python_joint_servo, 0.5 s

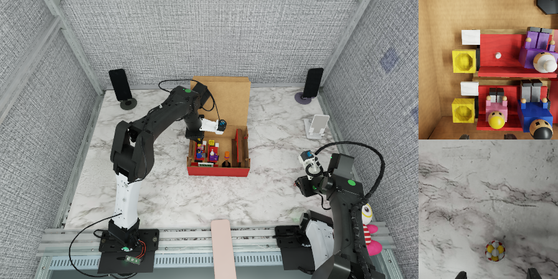R joints -23 41 26 -50 -18 -34, 178 -323 70, 49 12 -86, 25 -97 0, 41. L joints -31 122 108 -70 9 63, 360 57 100, 0 -18 -98, -100 8 -2, 25. Camera -144 30 856, 55 -1 -84, -2 -100 0
right.servo_j([-0.401, 0.721, 0.449, -0.866, -0.321, -0.588])
right.gripper.move(0.041)
left.servo_j([-0.544, 2.132, 1.885, -1.230, 0.156, 1.106])
left.gripper.move(0.025)

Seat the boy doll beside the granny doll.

left.servo_j([-0.544, 2.114, 1.908, -1.287, 0.156, 1.106])
left.gripper.move(0.024)
